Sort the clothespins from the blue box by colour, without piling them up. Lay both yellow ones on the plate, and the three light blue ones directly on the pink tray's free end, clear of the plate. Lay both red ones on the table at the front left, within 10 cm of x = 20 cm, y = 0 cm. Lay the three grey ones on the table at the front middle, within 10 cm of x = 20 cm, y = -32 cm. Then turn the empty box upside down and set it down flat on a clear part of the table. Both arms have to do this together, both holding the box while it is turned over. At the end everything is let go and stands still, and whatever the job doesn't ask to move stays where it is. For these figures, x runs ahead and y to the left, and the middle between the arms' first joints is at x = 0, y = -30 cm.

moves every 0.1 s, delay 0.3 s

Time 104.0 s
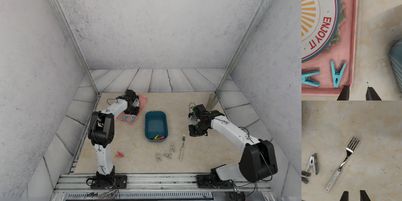C548 R566694346482598510597516521015 L473700390518594529593493463019

L530485462497511501500
L530485461497510501500
L530485462496510501500
L530485462496509501500
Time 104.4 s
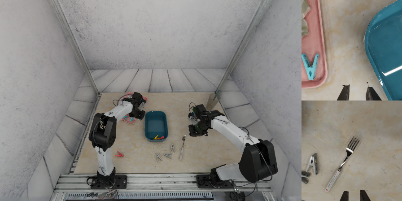C548 R566694346482598510597516521015 L482700382520595523589493454019

L529485462496509501500
L529485462496509501500
L529485463496509501500
L529486464496509501500
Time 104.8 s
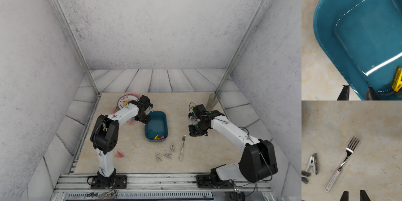C548 R566694346482598510597516521015 L494699370520597516583491444019

L528492468497508500500
L526496474498507500500
L517497483498505499500
L510505490
